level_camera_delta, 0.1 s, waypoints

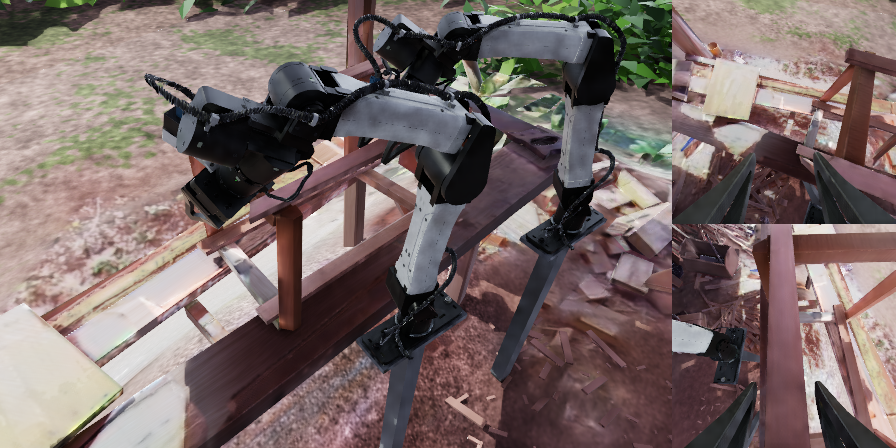R 71 541 756, -53 73 -44, -62 1 78, 59. L -179 462 529, -61 71 34, 49 0 87, 60. Camera 814, 0 69 72, 100 0 0

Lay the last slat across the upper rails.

R536445521498498503501 L500501500500500500501
